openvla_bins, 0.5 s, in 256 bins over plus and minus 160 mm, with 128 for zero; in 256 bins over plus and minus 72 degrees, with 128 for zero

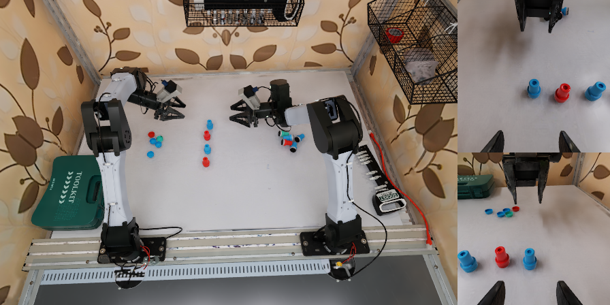R 16 -145 959, -97 5 22, 8 -85 53, 48. L -171 -152 958, 88 25 40, 0 85 -53, 50. Camera 831, -1 -52 -85

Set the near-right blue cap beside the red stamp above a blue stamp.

done
